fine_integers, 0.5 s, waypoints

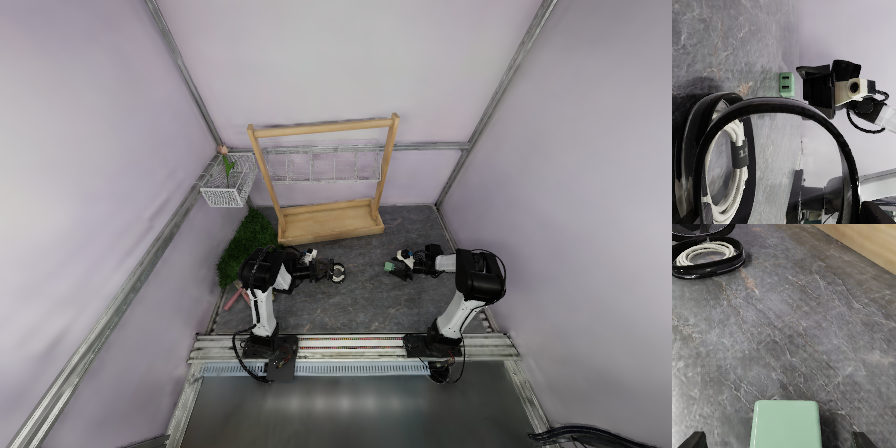R 322 -214 41, 29 86 -41, 94 -33 -3, 69. L 298 94 57, 21 -96 -17, -5 -18 98, 71. Camera -103 50 884, 63 1 -78, -1 -100 -1
32216,-21368,4142,-18151,-12599,-11452,6949,29784,9406,5707,17444,1082,2165,7061

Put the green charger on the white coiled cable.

32789,-20968,2026,-18415,-12671,-11501,6864,29786,9406,5707,17442,1081,2162,6391
